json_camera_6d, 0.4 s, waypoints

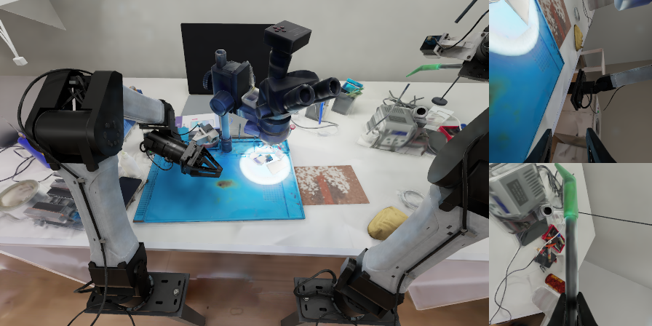R 525 -217 456, 59 -6 81, 33 -89 -31, 11. L -74 23 550, 89 44 6, 24 -35 -90, 36. Camera 546, 0 -66 -75
{"right": {"position": [0.525, -0.217, 0.456], "rotation": [-0.738, -0.449, 0.504, 0.333, -0.892, -0.307], "gripper": 0.011}, "left": {"position": [-0.074, 0.023, 0.550], "rotation": [0.381, -0.823, 0.422, 0.236, -0.355, -0.905], "gripper": 0.036}}

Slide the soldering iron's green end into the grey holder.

{"right": {"position": [0.615, -0.189, 0.525], "rotation": [-0.544, -0.452, 0.707, 0.411, -0.878, -0.246], "gripper": 0.000}, "left": {"position": [-0.074, 0.023, 0.550], "rotation": [0.381, -0.823, 0.422, 0.236, -0.355, -0.905], "gripper": 0.036}}
